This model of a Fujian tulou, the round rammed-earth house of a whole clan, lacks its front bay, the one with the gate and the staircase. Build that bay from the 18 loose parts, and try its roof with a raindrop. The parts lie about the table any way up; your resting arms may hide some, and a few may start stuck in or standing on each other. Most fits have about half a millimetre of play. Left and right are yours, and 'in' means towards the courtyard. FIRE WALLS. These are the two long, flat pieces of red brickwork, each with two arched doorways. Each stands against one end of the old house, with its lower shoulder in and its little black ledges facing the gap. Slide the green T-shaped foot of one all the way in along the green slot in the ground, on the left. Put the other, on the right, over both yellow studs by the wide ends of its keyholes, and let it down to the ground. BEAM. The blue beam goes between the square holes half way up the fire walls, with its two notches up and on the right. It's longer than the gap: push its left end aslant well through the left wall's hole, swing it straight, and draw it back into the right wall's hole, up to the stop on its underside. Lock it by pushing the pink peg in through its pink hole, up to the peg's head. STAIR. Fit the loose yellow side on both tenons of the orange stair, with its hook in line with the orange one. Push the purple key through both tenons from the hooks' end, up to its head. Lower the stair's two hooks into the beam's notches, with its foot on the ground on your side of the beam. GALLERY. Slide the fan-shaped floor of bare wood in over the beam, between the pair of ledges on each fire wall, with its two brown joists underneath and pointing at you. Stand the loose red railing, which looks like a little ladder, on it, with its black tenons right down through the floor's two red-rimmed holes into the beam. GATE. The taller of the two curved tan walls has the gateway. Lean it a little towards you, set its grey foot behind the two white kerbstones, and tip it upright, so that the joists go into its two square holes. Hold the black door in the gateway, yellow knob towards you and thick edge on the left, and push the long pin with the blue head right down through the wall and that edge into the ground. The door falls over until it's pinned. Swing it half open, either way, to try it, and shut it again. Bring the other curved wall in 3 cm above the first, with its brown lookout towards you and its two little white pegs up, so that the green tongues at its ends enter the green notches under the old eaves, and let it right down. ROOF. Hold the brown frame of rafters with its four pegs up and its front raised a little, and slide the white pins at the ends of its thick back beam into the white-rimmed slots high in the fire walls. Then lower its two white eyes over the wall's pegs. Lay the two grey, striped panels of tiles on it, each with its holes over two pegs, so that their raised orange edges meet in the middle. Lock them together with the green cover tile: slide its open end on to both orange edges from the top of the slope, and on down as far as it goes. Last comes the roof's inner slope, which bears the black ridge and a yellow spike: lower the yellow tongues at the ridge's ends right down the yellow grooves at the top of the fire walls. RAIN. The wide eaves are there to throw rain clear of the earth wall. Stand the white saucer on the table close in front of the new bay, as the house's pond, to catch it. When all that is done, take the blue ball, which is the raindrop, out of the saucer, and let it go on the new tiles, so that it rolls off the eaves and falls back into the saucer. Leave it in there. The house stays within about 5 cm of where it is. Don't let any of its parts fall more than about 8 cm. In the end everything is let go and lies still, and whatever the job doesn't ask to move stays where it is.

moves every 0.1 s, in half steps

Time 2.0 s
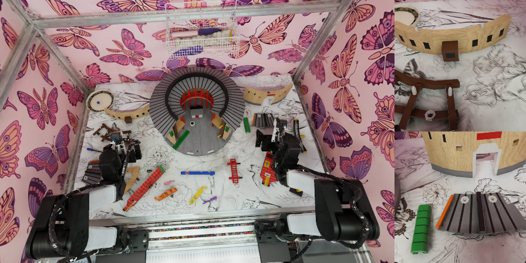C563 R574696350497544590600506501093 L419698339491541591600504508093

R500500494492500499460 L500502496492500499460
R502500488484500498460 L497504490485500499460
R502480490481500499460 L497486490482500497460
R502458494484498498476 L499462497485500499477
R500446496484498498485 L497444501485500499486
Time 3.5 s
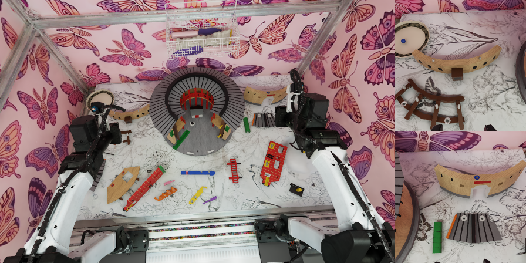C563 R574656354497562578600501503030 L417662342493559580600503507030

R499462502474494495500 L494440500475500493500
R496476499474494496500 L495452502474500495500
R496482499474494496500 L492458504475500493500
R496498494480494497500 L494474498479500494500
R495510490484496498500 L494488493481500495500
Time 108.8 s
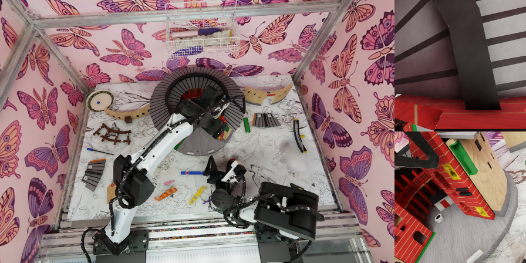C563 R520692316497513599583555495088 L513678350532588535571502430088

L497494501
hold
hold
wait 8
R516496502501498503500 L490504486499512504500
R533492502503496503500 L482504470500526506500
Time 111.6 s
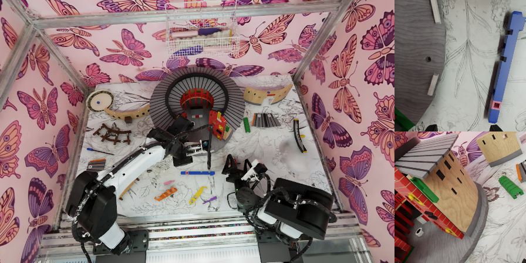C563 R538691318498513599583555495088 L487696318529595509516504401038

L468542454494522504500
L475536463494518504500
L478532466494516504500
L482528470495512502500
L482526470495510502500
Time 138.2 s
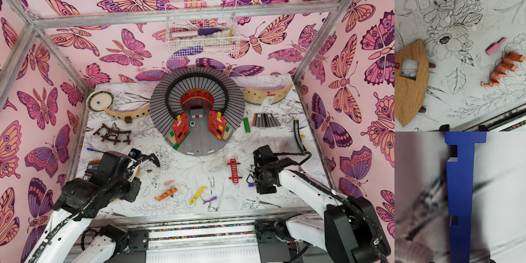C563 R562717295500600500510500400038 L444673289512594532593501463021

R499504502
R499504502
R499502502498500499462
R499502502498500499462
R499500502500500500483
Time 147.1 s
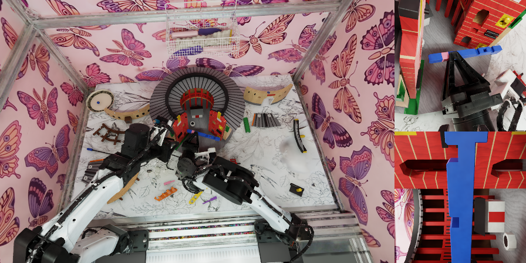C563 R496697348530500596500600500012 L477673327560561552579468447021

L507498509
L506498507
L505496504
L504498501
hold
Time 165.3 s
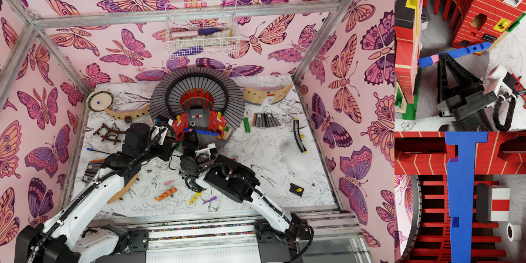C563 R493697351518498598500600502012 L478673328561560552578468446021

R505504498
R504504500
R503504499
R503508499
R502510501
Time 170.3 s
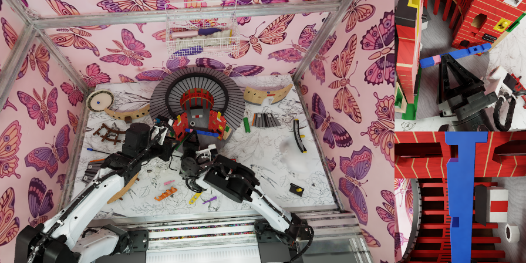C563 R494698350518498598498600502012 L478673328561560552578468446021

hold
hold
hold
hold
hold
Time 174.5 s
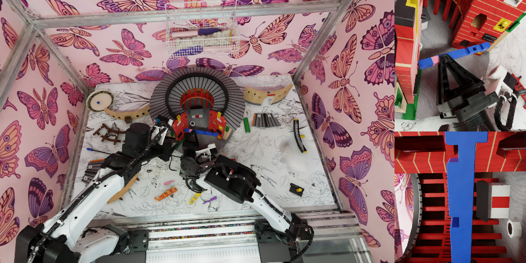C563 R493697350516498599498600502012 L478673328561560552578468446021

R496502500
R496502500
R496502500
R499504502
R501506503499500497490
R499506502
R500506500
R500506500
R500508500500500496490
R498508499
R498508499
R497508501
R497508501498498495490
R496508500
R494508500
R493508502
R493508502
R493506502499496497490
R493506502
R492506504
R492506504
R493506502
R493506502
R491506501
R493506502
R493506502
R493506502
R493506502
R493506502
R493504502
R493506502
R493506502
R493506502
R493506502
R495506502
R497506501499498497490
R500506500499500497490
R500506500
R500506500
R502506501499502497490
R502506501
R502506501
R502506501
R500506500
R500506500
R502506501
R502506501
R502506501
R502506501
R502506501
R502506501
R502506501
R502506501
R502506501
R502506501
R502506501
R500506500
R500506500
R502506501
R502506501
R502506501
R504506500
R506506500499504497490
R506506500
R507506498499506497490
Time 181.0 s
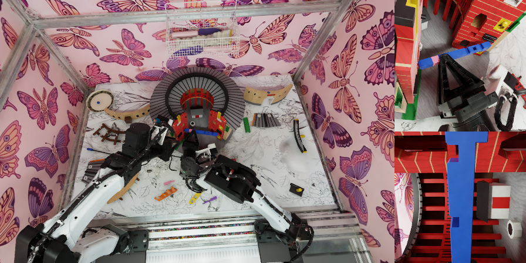C563 R493697350516498599500600502012 L478673328561560552578468446021

R507506498
R507506498
R508506501
R508508501
R508508501
R507508498
R507508498
R507508498
R508508501
R508508501
R508508501
R507508498
R507508498
R507508498
R508508501
R508508501
R509508499
R507508498
R507508498
R509508499
R508508501
R511506500500506500490
R511506498500508500490
R511506498499508502490
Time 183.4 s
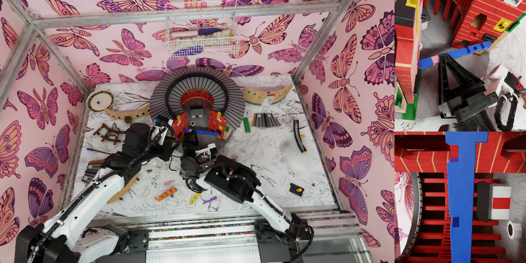C563 R493697350516498599501600502012 L478673328561560552578468446021

R511506498499508502490
R511506498499508502490
R511506498499508502490
R511506500499508502490
R511506500499506502490
R509506499
R505504498
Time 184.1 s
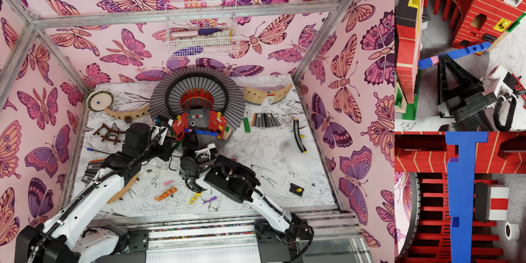C563 R493698351517498599502600501012 L478673328561560552578468446021

R507502498
R510500497
R510500497
R510500497
R510500497
R510500497
R508500496
R507500498
R505500498
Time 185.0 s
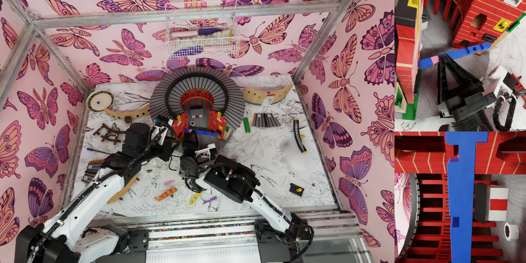C563 R493698350517498598501600501012 L478673328561560552578468446021

R504500500
hold
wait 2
R498500499
R496500500500496500490
R493500502
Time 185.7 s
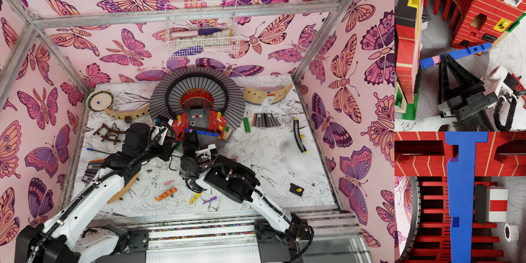C563 R494698350518498598500600502012 L478673328561560552578468446021

R493500502500494500490
R490498503500494500490
R489498502500492500490
R484496503501492498490
R484496503499490497490
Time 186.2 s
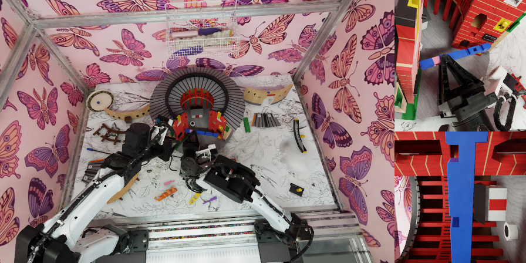C563 R493698350517498599499600502012 L478673328561560552578468446021

R484496503499492497490
R486496503499492497490
R486496503501492498490
R489494502501492498490
R487494501501494498490
R487494501501494498490
R489494502
R490494503
R490494503
R490494503
R490494503
R490494503
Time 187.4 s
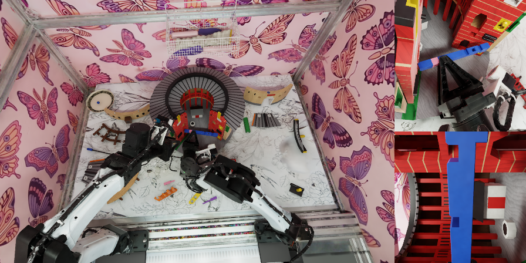C563 R493698350515499599500600501012 L478673328561560552578468446021

R490494503
R490494503
R490494503
R490494503
R490494503
R490494503
R490494503
R490492503
R490490503
R490490503
R490490503
R490488503
R490488503
R490488503
R490488503
R490486503
R489486502
R490486503
R490486503
R490486503
R490486503
R490486503
R490486503
R490486503
R490486503
R490486503
R490486503
R490486503
R490486503
R490486503
R490486503
R490486503
R490484503
R489486502
R490486503
R490486503
R490484503
R490484503
R490482503
R490482503
R490480503
R490480503
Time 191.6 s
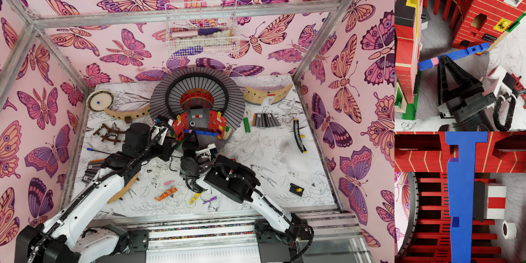C563 R493698350515499599501600501012 L478673328561560552578468446021

R490480503
R490478503
R490478503501494503490
R490478503501494503490
R490478503501494503490
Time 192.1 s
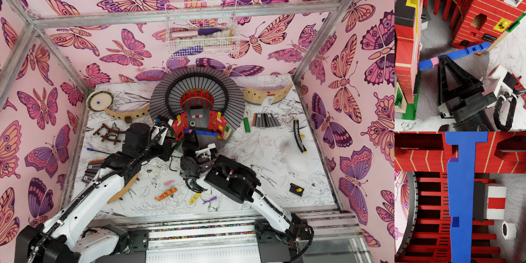C563 R493698350515499599503600500012 L478673328561560552578468446021

R490476503502494505490
R490476503502494505490
R490476503502494505490
R490476503504494508490
R490476503504494508490
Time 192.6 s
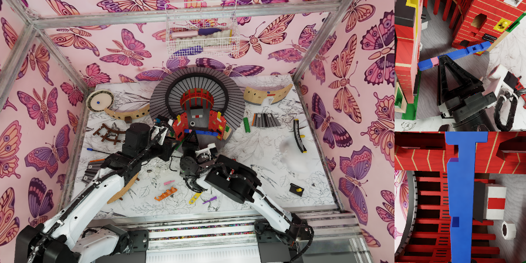C563 R493698350515500599504600499012 L478673328561560552578468446021

R490476503504494508490
R490476503504494508490
R490476503504494508490
R490476503504494508490
R490476503504494508490
R490476503504494508490
R490476503504494508490
R490476503504494508490
R490476503505494508490
R490476503505494508490
R490476503505494508490
R493478502505496508490
R493478502505496508490
R495476502505498508490
R496476500505498510490
R497478501505498510490
R497478501505500510490
R499478502505500510490
R497478501505500510490
R499478502505500510490
R497478501505500510490
R497478501505500510490
R497478501505500510490
R499478502505500510490
R499478502505500508490
R497478501505500508490
R497478501505500508490
R497478501505500508490
R499478502504500508490
R499478502504500508490
R499478502505500508490
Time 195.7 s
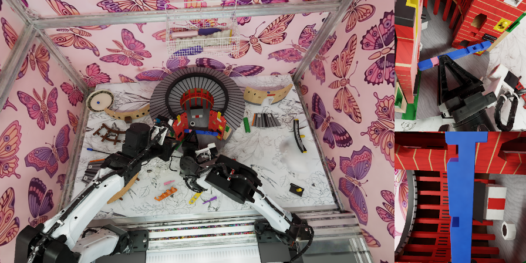C563 R493698350515500599505600499012 L478673328561560552578468446021

R500480500505500510490
R500478500505500510490
R502478501505502510490
R502478501505502510490
R502480501505502510490
R502478501505500510490
R502478501505502510490
R502478501505502508490
R502480501505500508490
R502480501505500510490
R502478501505502510490
R502480501505502510490
R502480501505500510490
R502480501505500510490
R502480501505502508490
R500484500504502508490
R504488500504504508490
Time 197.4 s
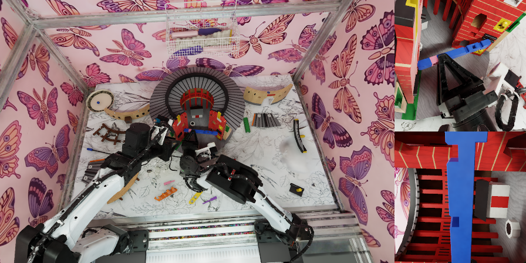C563 R492697351514500599504600499012 L478673328561560552578468446021

R504488500504504506490
R504488500504504506490
R504488500504504506490
R504488500504504506490
R504488500504504506490
R504488500504504508490
R506490500504504508490
R506490500504504508490
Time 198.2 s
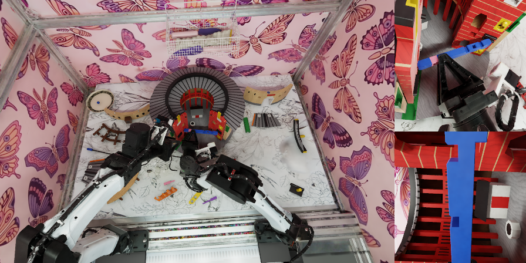C563 R493697351514500599505600499012 L478673328561560552578468446021

R506490500504504508490
R504490500504504508490
R504490500504504508490
R504490500504502508490
R502490501504502508490
R500492500502500505490
R500492500502500505490
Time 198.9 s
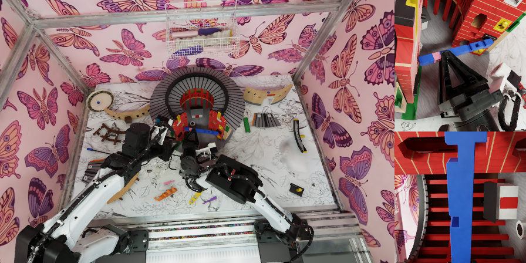C563 R493691351517496599493600506012 L478673328561560552578468446021

R498510499496498494490
R501554498483498470490
R501570498481498465490
R501568498481498465490
R498566499481498465490
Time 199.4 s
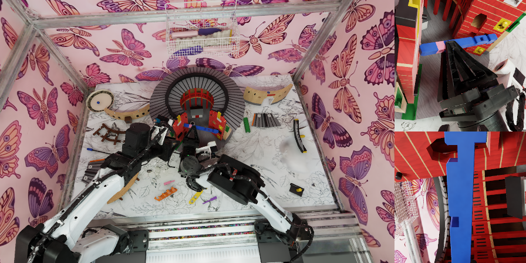C563 R493687351517493598487599509012 L478673328561560552578468446021

R498564499482498468490
R496558500483498470490
R496550500485498473490
R497534501489500479490
R497518501492500486490
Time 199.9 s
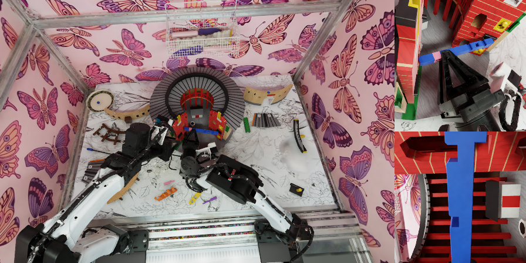C563 R493694350515497599497600503012 L478673328561560552578468446021

R499510502496500492490
R499510502496500492490
R499508502496500494490
R504506500499502497490
R509502499500504500490
R511504498
R513506499499506497490
R515508499499506497490
R517510500497508497490
R515514499499508497490
R513518499499508497490
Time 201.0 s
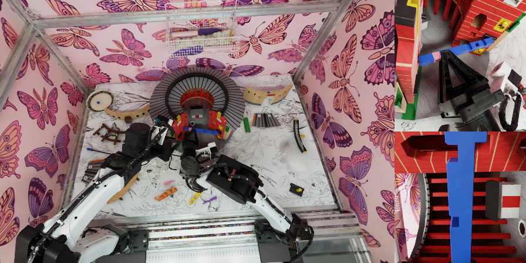C563 R493694350515497599498600503012 L478673328561560552578468446021

R511520498499506497490
R510522497499506497490
R508524496497506497490
R506524496495504496490
R506524496496504494490
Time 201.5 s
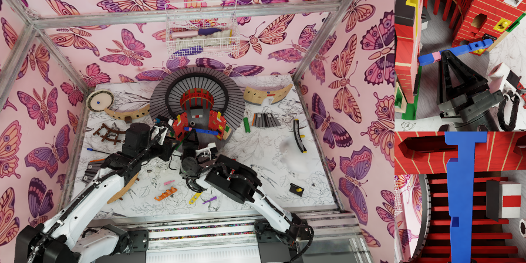C563 R493694350516496599496600505012 L478673328561560552578468446021

R505526498496504494490
R505526498496506494490
R505526498494506493490
R505526498495506492490
R505526498495504492490
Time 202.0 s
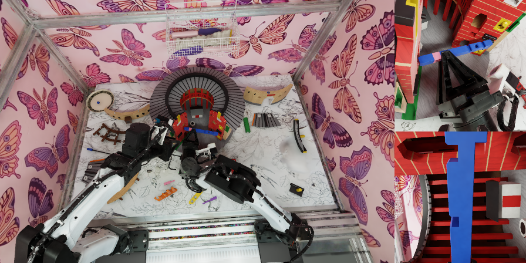C563 R493694350517496599495600505012 L478673328561560552578468446021

R505526498495504492490
R505526498493504491490
R505526498493504491490
R505526498493502491490
R503524499493502491490
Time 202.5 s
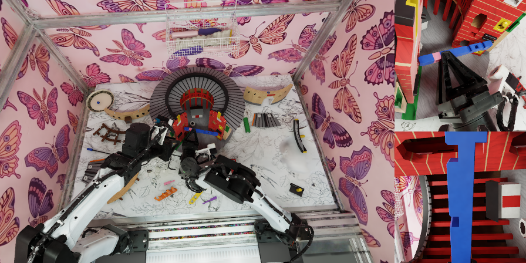C563 R493694350517496598494600505012 L478673328561560552578468446021

R503524499493500489490
R503524499493500489490
R503524499493500489490
R503524499493500489490
R503524499493500489490
R503524499493500489490
R503524499493500489490
R503524499493500489490
R503524499493500489490
R503524499493500489490
R503524497493500489490
R503524499493500489490
R505512498495502492490
R508500496496504494490
R508498496496504494490
R510498497495504492490
R512498496493506489490
R514496497492508488490
R515498493492510488490
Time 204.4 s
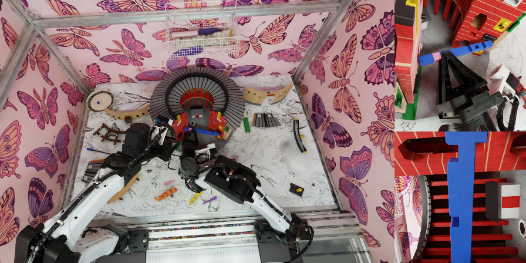C563 R493694350518496598495600505012 L478673328561560552578468446021

R518498492493512491490
R521500491495512492490
R521498491497512497490
R512472496508508514490
R504458500514506525490
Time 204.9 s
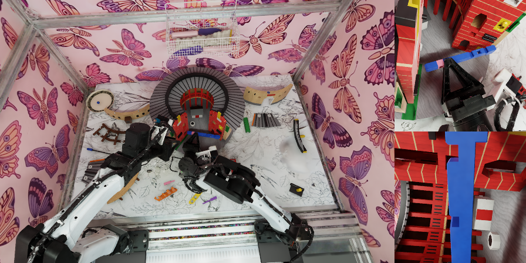C563 R496701349523502597511599496012 L478673328561560552578468446021

R505462504514504525490
R505466504514504525490
R502470505514504525490
R500474504512502524490
R500474504511500521490
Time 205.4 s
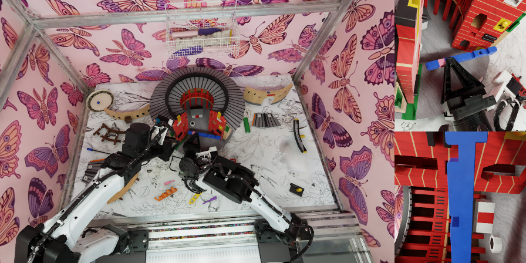C563 R496701349525501597508600497012 L478673328561560552578468446020

R500474504511498521490
R499474504511498521490
R498474506511498521490
R498474506511496521490
R498474506511496521490
R497474507509496521490
R497474507509494521490
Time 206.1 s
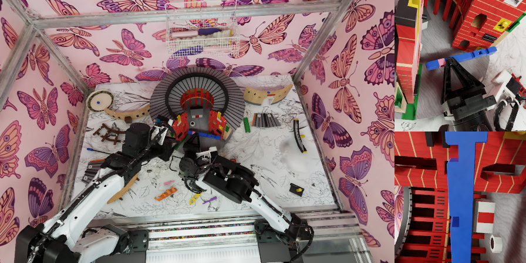C563 R496701349525501597507600498012 L478673328561560552578468446020

R495474507510494519490
R496474505510494514490
R497476503508496512490
R497476503507498511490
R496478500505498510490
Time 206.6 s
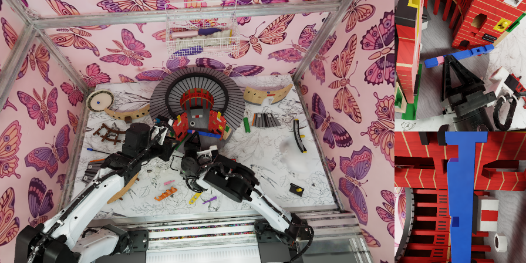C563 R496700350522500598503600500012 L478673328561560552578468446020

R496480500505498508490
R496482500504498506490
R496482500502498505490
R497486503
R497488503
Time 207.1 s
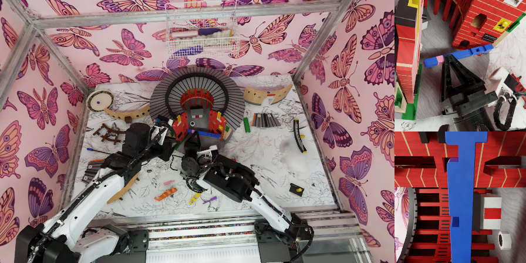C563 R496699350521499598500600501012 L478673328561560552578468446020

R497488501
R497490501
R499494502
hold
hold
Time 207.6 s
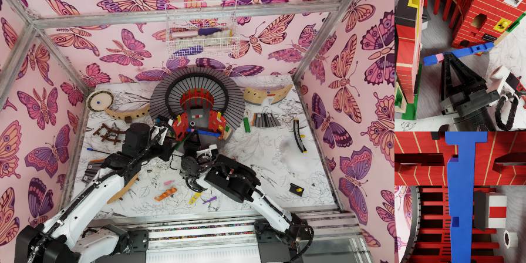C563 R495698351521499598500600501012 L478673328561560552578468446020

hold
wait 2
R499500502502498501490
R497500501
R496500500502496501490
R494500500502494501490
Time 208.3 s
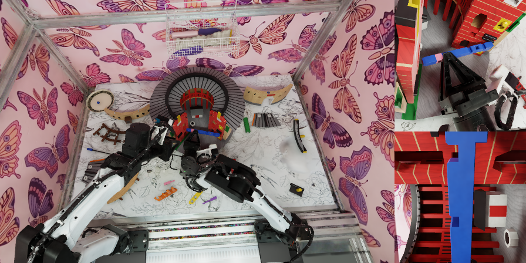C563 R495698351520499598500600501012 L478673328561560552578468446020

R494500500
R494500500
R494498500502496501490
R496498500
hold
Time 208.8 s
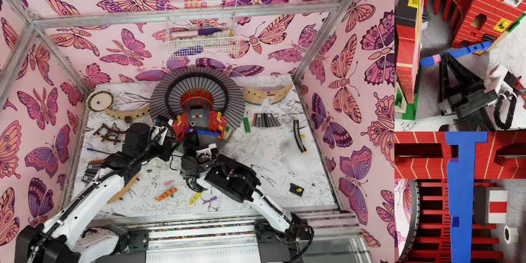C563 R494698351517499599500600501012 L478673328561560552578468446020

hold
hold
hold
hold
hold
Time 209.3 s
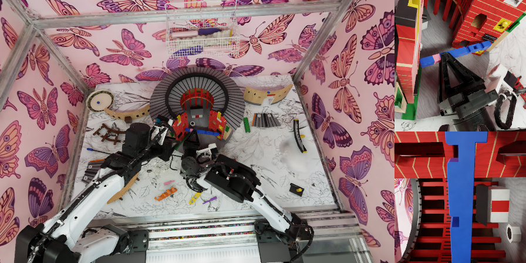C563 R494697351517498599499600502012 L478673328561560552578468446020

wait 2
R500504500
R500504500
R500504500
R500504500
R500504500
R500504500
R500504500
R496504500
R493502502501496498490
R491502501
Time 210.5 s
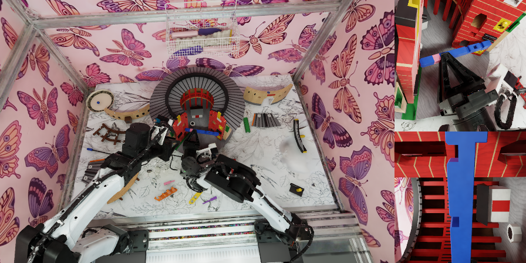C563 R494697351516498599500600502012 L478673328561560552578468446020

R489502502501494498490
R491502501
R491504501500494500490
R489504502
R489504502
R489504502
R489504502
R489504502
R489504502
R491504501
R491502501
R491502501
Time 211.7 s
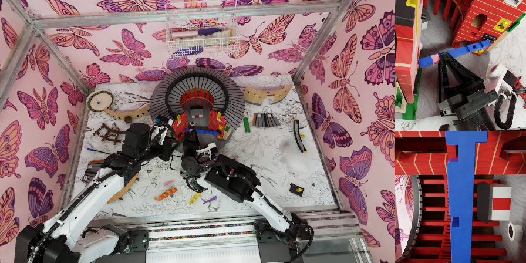C563 R493697351515498599500600502012 L478673328561560552578468446020

R491502501
R491502501
R491502501
R491502501
R491502501
R491502501
R496502500499498497490
R502504501499502497490
R504504500499504497490
R509504499499506497490
R509504499499506497490
R509504499499506497490
R509504499499506497490
R507504498499506497490
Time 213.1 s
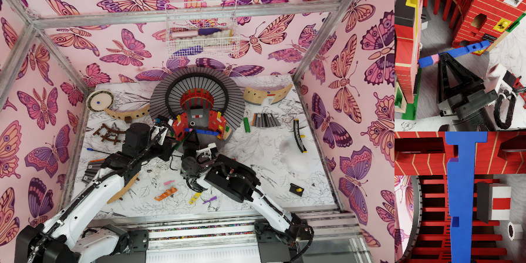C563 R493697351515498599499600503012 L478673328561560552578468446020

R507504498499506497490
R506502500
R506502500497504497490
R504502500
hold
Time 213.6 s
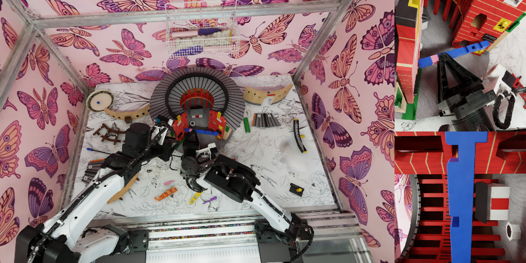C563 R493698351515498599500600502012 L478673328561560552578468446020

R504500500
R507498498
R507498498
R507500498
R507500498
R507498498
R505498498
R505500498
R505498498
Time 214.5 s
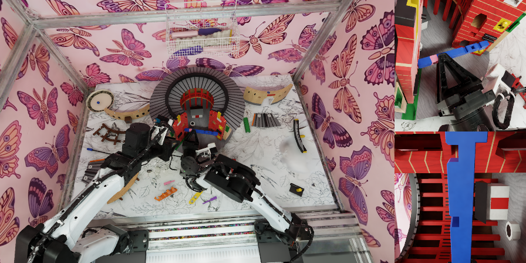C563 R493698351515498599500600502012 L478673328561560552578468446020

R504498500
hold
hold
hold
hold
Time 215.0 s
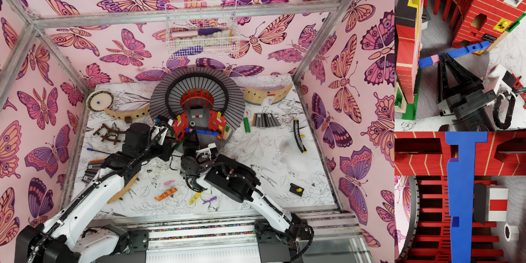C563 R494698351516499599500600501012 L478673328561560552578468446020

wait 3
R498498499502498505490
R498498499502498505490
R500498500502498507490
R500496500504500508490
R497494501504500508490
R497492501504500508490
